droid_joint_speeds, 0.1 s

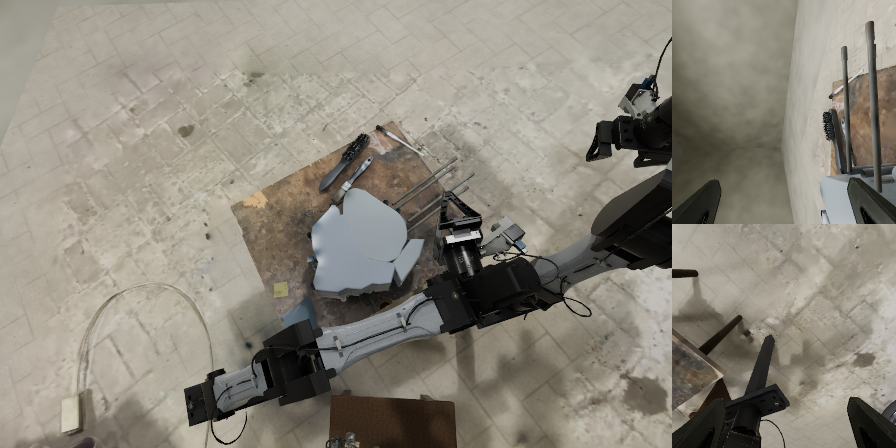R joints -50 95 98 -93 -1 -23, 185 -557 212, 1 2 -100, -46 -89 -2, 88. L joints -88 134 118 -24 -75 48, 186 -198 231, 97 -16 -16, -17 -4 -98, 92. Camera 1 31 865, 34 -4 -94, -30 -95 -7

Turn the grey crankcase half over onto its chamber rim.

[0.00, 0.00, 0.00, 0.00, 0.00, 0.00, 0.04, 0.00, 0.00, 0.00, 0.00, 0.00, 0.00, 0.00]
